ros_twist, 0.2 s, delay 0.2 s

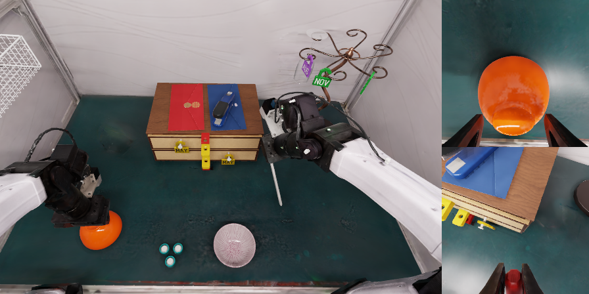R 376 -150 181, 58 23 -78, 37 -93 1, 18. L 202 314 67, 2 1 -100, 5 -100 0, 65. Camera -20 -4 688, 61 -3 -79, 0 -100 3

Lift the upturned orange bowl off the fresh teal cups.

right_twist: {linear: {x: -0.010, y: -0.143, z: -0.183}, angular: {x: -0.22, y: 0.88, z: -0.39}}
right_gripper: {position: 0.004}
left_twist: {linear: {x: 0.000, y: 0.000, z: -0.002}, angular: {x: 0.00, y: 0.00, z: 0.00}}
left_gripper: {position: 0.066}
